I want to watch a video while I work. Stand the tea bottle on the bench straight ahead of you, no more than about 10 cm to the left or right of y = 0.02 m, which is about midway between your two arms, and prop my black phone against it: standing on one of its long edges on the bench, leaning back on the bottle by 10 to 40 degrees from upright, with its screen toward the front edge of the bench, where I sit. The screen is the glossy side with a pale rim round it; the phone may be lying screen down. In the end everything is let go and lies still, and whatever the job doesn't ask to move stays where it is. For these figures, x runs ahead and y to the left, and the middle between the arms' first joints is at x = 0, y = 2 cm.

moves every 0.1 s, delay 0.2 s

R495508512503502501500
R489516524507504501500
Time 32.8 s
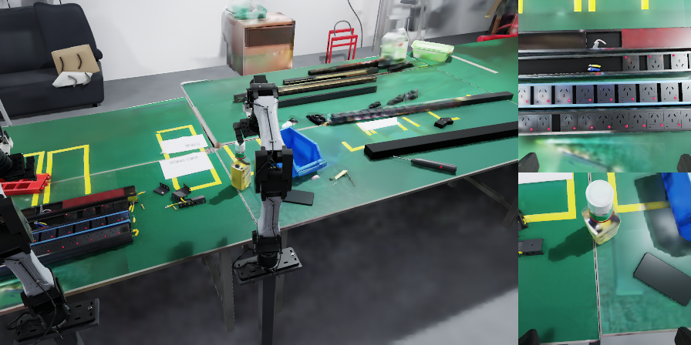C536 R495660509485589544595500531094 L326659451484588545594499534094

R490515523507504501500
R489511530510505502500
R489508536514507503500
R488510536513507503500
R486511538514507504500
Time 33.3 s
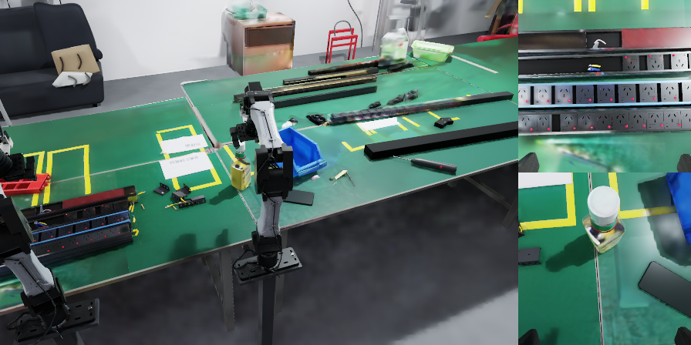C536 R491667515485587547596500530094 L326659451484588545594499534094

R487508540515508504500
R487510540514508504500
R491505531511506503500
R493503529510506503500
R494502525510505503500
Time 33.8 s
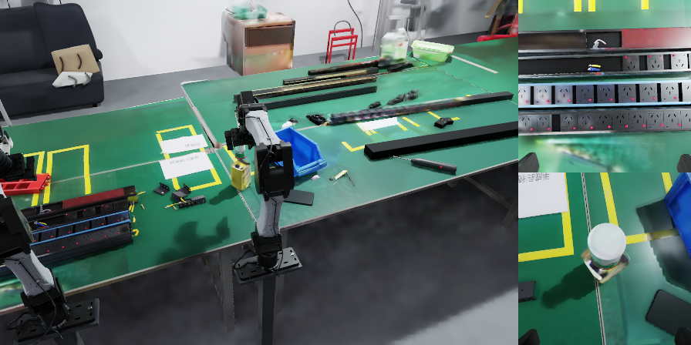C536 R486675525486581557597499524094 L326659451484588545594499534094

R493505523508505502500
R494506520507504502500
R495504519506504502500
R496502516506504502500
R496502515505503501500
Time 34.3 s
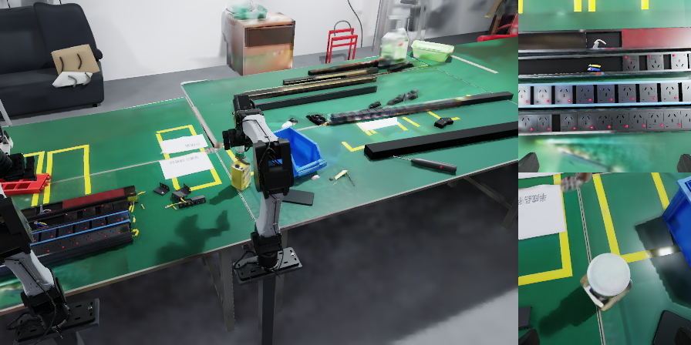C536 R483678532487576563598499520094 L326659451484588545594499534094

R495503514505503501500
R496504513504503501500
R497504511503503501500
R498502509503503501500
R499501507502502501500
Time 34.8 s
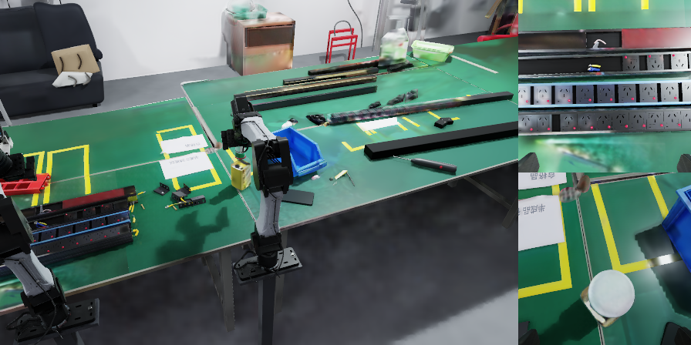C536 R482679536488573567598499519094 L326659451484588545594499534094

R499501505
R499501504
R500501504
R499501504
R500501504
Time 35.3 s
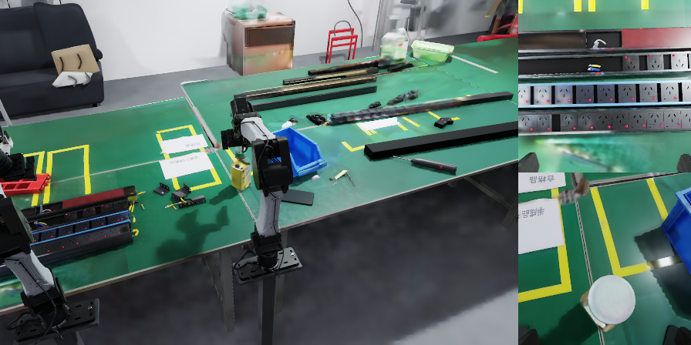C536 R482679537488573568598500518094 L326659451484588545594499534094

R500501502
hold
hold
hold
hold
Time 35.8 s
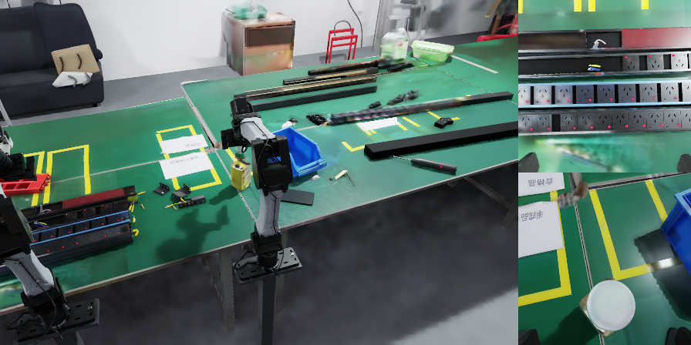C536 R482679538488572568599500517094 L326659451484588545594499534094

R500505505500500500482
R500511509500500500482
R500511509500500500490
R500512509
R500508509
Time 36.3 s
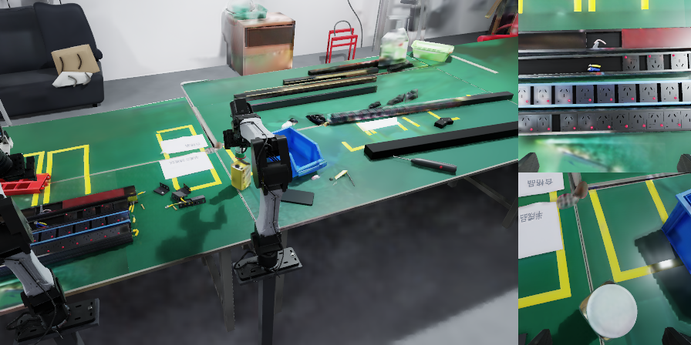C536 R481681539489572568599500517077 L326659451484588545594499534094

R500507509
R500507508
R500506507
R501506507
R501507507
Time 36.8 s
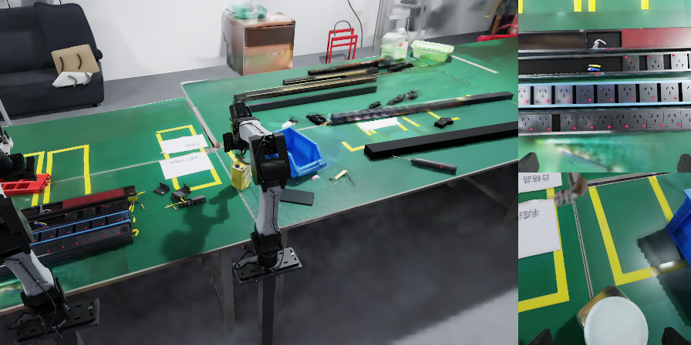C536 R481685541489572568599500517077 L326659451484588545594499534094

R501508507
R502505505
R502503504
R502500502
R503500502
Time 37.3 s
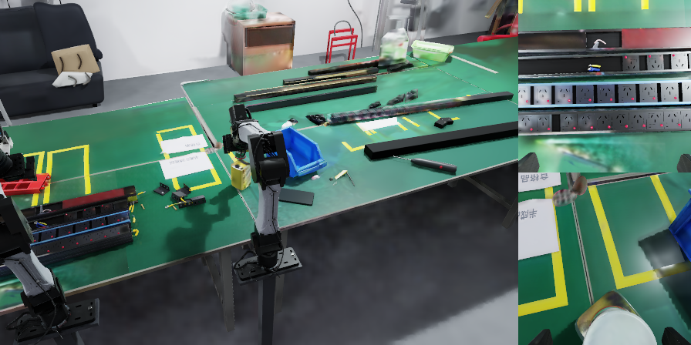C536 R480688543489572568599500517077 L326659451484588545594499534094

R503501501
R503501501
R502501501
hold
hold
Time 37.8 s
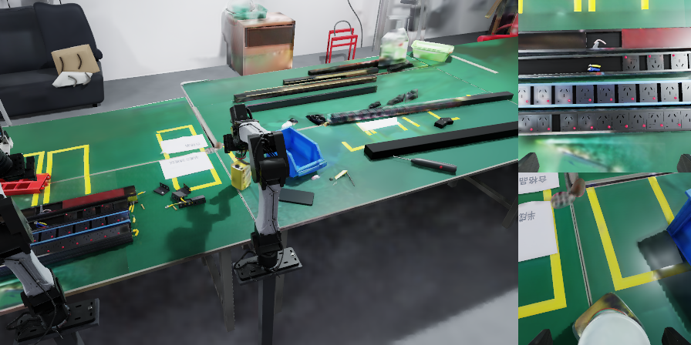C536 R481688544489572569599500516077 L326659451484588545594499534094

hold
hold
R499500500500500500460
R500500500500500500460
R500500500500500500460
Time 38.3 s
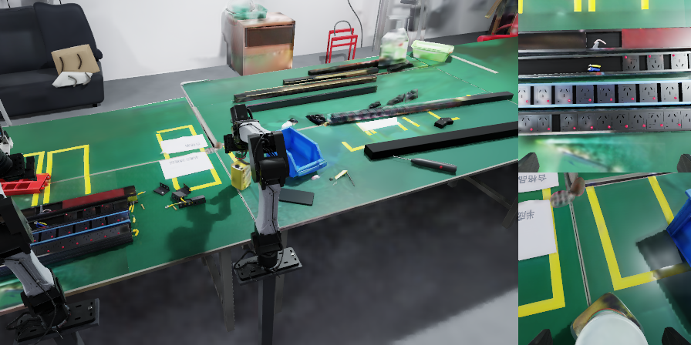C536 R481688544489572569599500516067 L326659451484588545594499534094

R500500500500500500462
R499500500500500500464
R499500500500500500464
R500500500500500500464
hold
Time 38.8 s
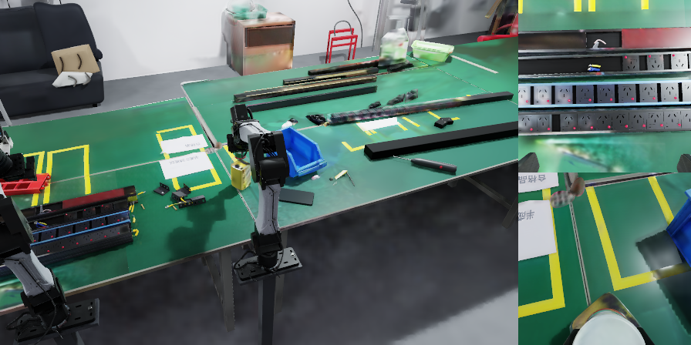C536 R481688544489572569599500516038 L326659451484588545594499534094

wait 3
R500479500
R500459500
R491444488501495500490
R481430479504490501490
R474439470507486502490
R468451462508483503490
R468461459508483504490
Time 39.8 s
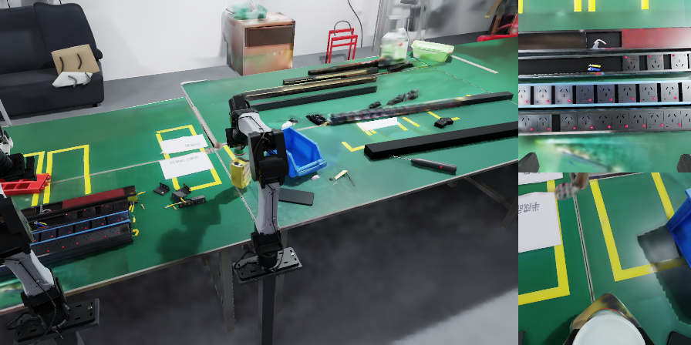C536 R479681541488577563598499520037 L326659451484588545594499534094

R477470470508487503490
R478476472507487503490
R476477472507486503490
R472476467508484503490
R476472473509487504490
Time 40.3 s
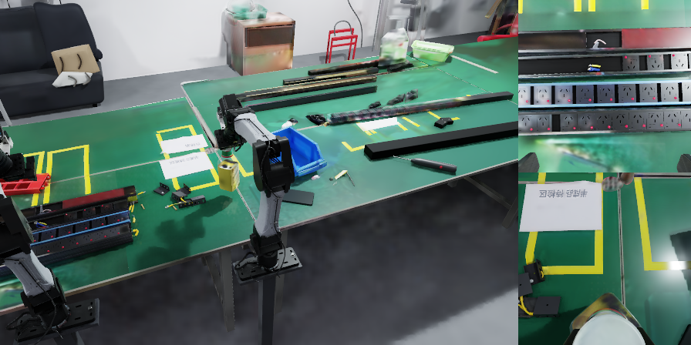C536 R469676527476577559592500539037 L326659451484588545594499534094

R476472472509487505490
R475473472508487505490
R472475467508485505490
R477476473508487505490
R477476473507487506490
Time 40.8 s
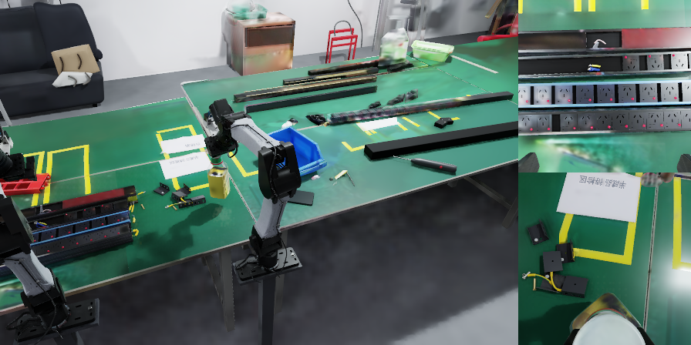C536 R459676515466577553584500555037 L326659451484588545594499534094

R476476472507487506490
R472476467507485506490
R477476472507487506490
R478477473507488506490
R477477472507487506490
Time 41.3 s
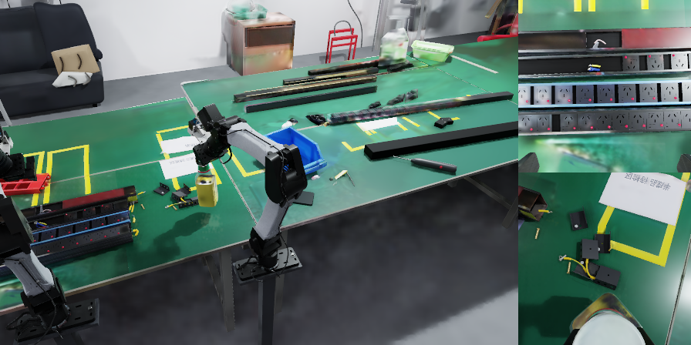C536 R449676503456577546572500570037 L326659451484588545594499534094

R473478467507485506490
R478478474506488507490
R479482475506489508490
R478486474506489508490
R475488471506488508490
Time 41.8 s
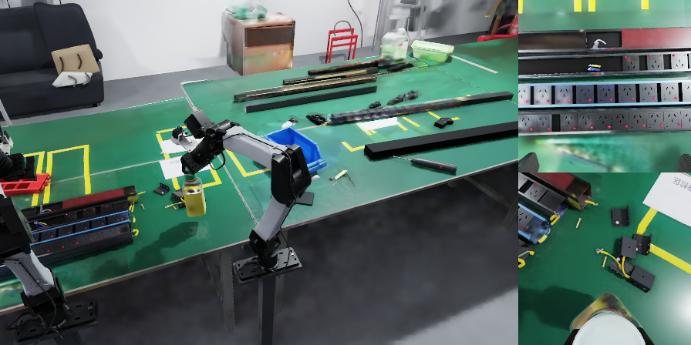C536 R440676491448577536558500582037 L326659451484588545594499534094

R476483478507490509490
R478483486507493511490
R480484491507495511490
R482485492507496511490
R483483493507497511490
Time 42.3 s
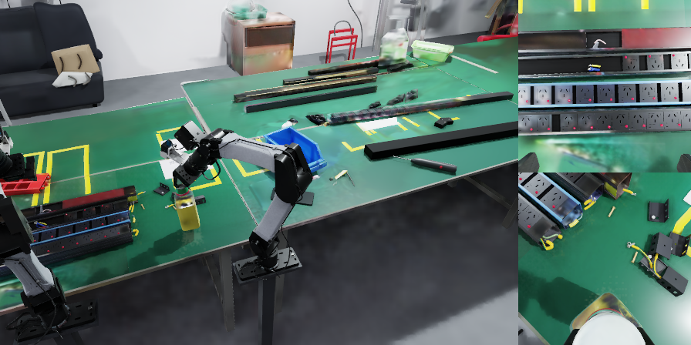C536 R434682480445579527545501589037 L326659451484588545594499534094

R484481496507498512490
R485478499506499512490
R486477500506499512490
R486476500506500512490
R486478499505499512490
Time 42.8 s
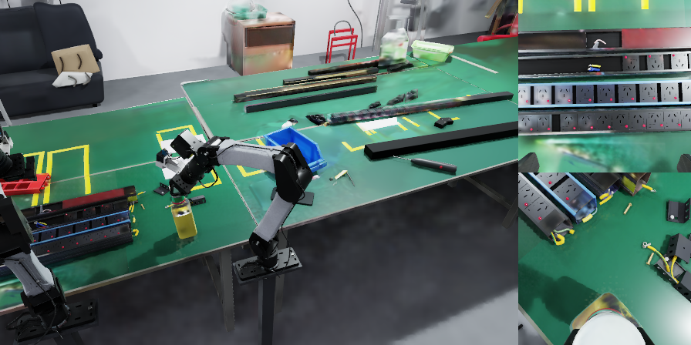C536 R431686476444579524540500592037 L326659451484588545594499534094

R487479498505499511490
R488477500505500511490
R489475501505501511490
R490475503505501511490
R490475503504501511490
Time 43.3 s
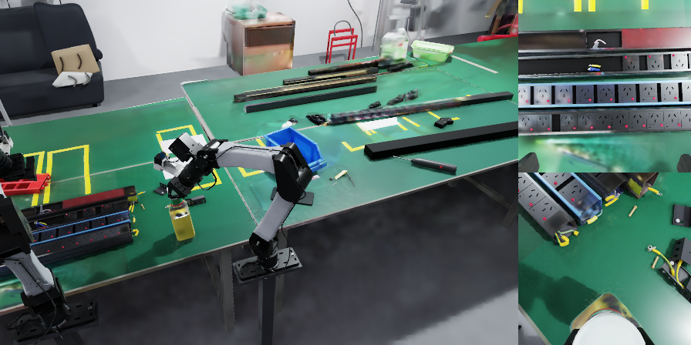C536 R430688474443579524538500593037 L326659451484588545594499534094

R490475503504501511490
R490475503504501511490
R491477503504501510490
R494481502503501508490
R496488502502501505490
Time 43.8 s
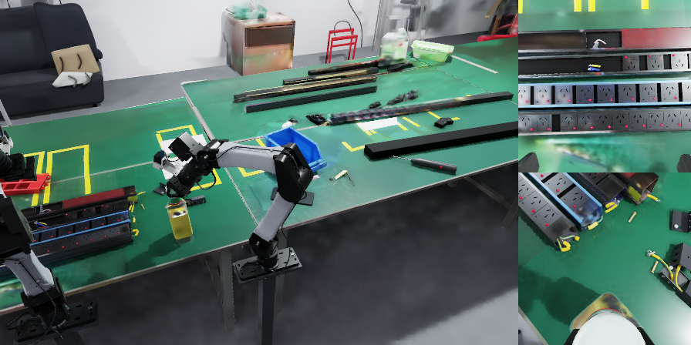C536 R429685474440576525538500593037 L326659451484588545594499534094

R497494502
R498498501
hold
hold
hold
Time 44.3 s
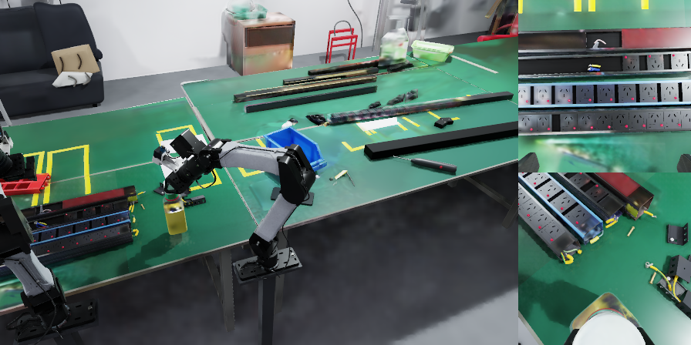C536 R427682474436572527538500592037 L326659451484588545594499534094

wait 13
R501502500
R501505500
R501508500
R501511500
R502514500
R503518499
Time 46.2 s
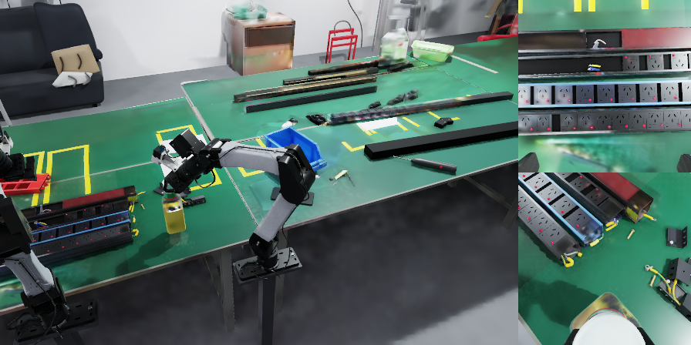C536 R426681475435571527538500592037 L326659451484588545594499534094

R504520499
R505520499
R505519499
R504519499
R504518499
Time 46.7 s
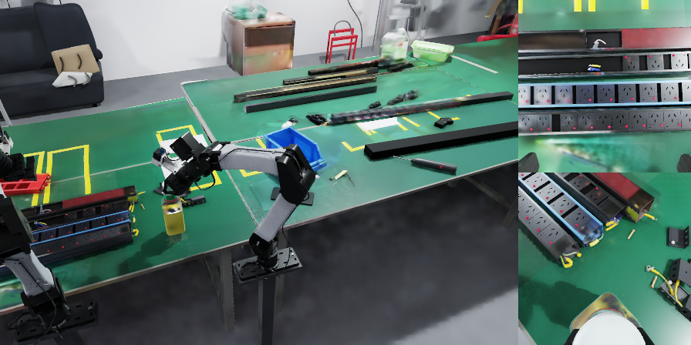C536 R426684475435571527538500592037 L326659451484588545594499534094

R504518499
R504515499
R504513499
R504511499
R505511499
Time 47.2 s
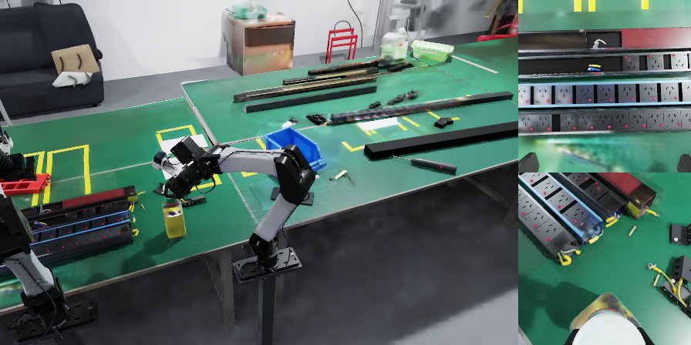C536 R426687475435571527538500592037 L326659451484588545594499534094

R506512499
R506512498
R505510498
R504507498
R505506498
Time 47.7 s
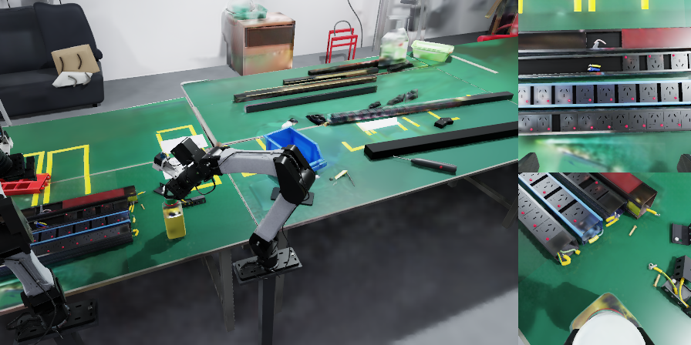C536 R426688475434570527538500592037 L326659451484588545594499534094

R504506498
R504506498
R504506498499500497490
R504506498499500497490
R504506498499500497490
R504506499
R503506499
R503506498
R503506498
R503506498
R503506499
R503506499
R500500500500500500490
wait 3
R500500501500500500540
R500500501500500500540
R500500500500500500540
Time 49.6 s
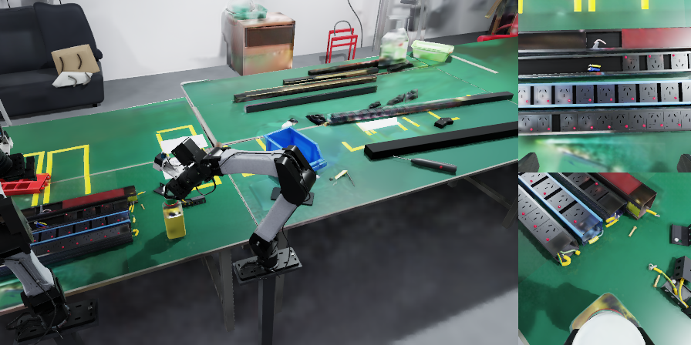C536 R426688475434570527538500592040 L326659451484588545594499534094

R498497501501500501520
R497496502501500502516
R497496502501500502507
R497496501
R497496501
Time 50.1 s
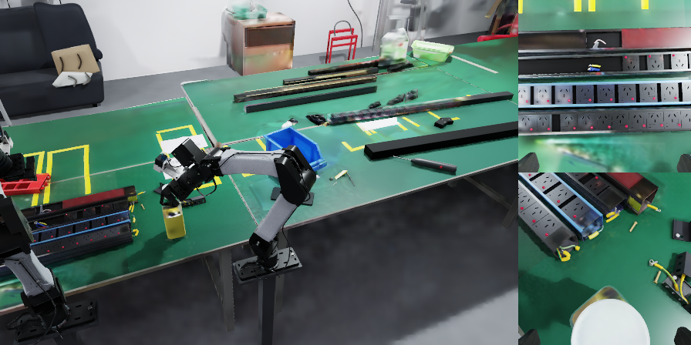C536 R427689475435571527538500592094 L326659451484588545594499534094

R497496501
R510482498
R522468493
R536466497499500498500
R543469504499499496500
R547485507497498492500
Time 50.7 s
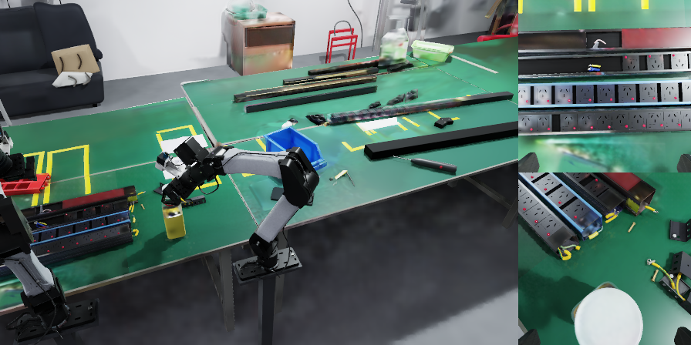C536 R430685474434570528538499592094 L326659451484588545594499534094

R546502506494496488500
R545509505493494487500
R543510506493493488500
R529507499494492491500
R527507499494491492500
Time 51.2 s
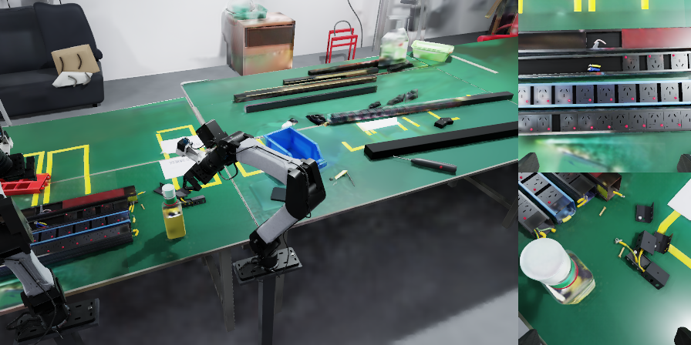C536 R447679482441575530543497590094 L326659451484588545594499534094

R529507502494491492500
R537507509494493491500
R526504503495493494500
R525504500495491494500
R528505502494491493500
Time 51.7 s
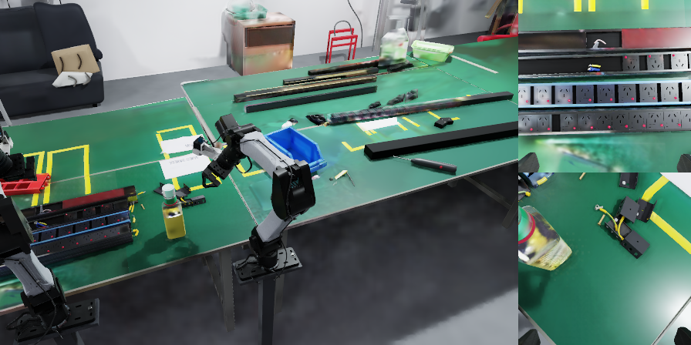C536 R461682489450583526541496591094 L326659451484588545594499534094

R535506508494493492500
R525505502494493494500
R524505500494492495500
R527503502494492495500
R535504509493494493500
